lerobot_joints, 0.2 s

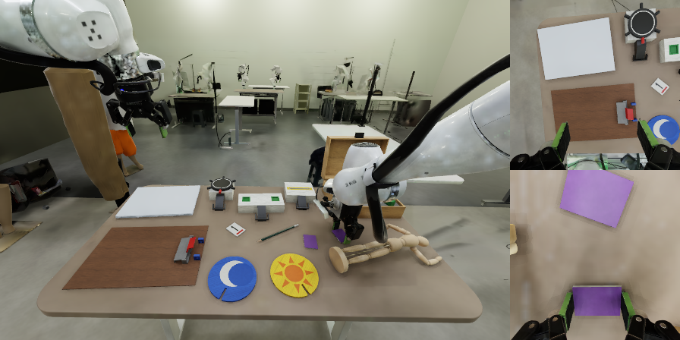R joints 25 -1 -13 -140 -1 139 -90, 465 -308 8, 0 0 -100, 97 26 0, 59. L joints -6 -24 -5 -114 2 105 -12, 477 312 363, 26 1 -97, 2 -100 0, 82. Camera -87 5 555, 89 0 -46, 1 -100 1
{"right_j1.pos": 24.9, "right_j2.pos": -0.8, "right_j3.pos": -13.1, "right_j4.pos": -140.3, "right_j5.pos": -1.1, "right_j6.pos": 139.4, "right_j7.pos": -89.8, "right_grip.pos": 72, "left_j1.pos": -6.5, "left_j2.pos": -23.9, "left_j3.pos": -5.1, "left_j4.pos": -114.3, "left_j5.pos": 2.0, "left_j6.pos": 105.4, "left_j7.pos": -11.8, "left_grip.pos": 100}

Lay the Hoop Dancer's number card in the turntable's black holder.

{"right_j1.pos": 24.9, "right_j2.pos": -2.1, "right_j3.pos": -13.1, "right_j4.pos": -139.9, "right_j5.pos": -1.5, "right_j6.pos": 137.7, "right_j7.pos": -89.5, "right_grip.pos": 24, "left_j1.pos": -7.3, "left_j2.pos": -23.6, "left_j3.pos": -3.9, "left_j4.pos": -114.6, "left_j5.pos": -2.2, "left_j6.pos": 106.0, "left_j7.pos": -9.3, "left_grip.pos": 77}
